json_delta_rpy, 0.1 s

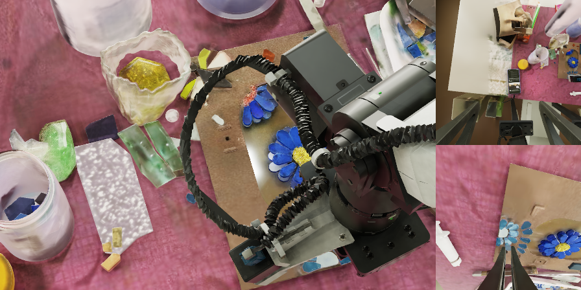R 317 -145 26, -1 -1 -100, 99 11 -1, 9. L 280 272 306, 47 0 -88, 0 -100 0, 94. Camera 150 46 772, 36 -14 -92, -35 -94 0

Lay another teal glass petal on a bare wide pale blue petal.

{"right": {"position": {"x": 0.4, "y": 0.1, "z": 0.3}, "grip": 0.04}}
